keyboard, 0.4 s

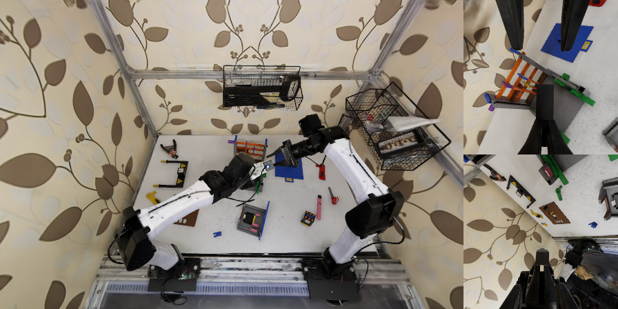R 152 595 452, -81 58 4, 37 56 -74, 31. L 75 630 434, 45 58 68, 39 56 -73, 7. Camera 889, -1 78 63, 100 1 0

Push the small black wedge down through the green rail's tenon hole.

L> x7
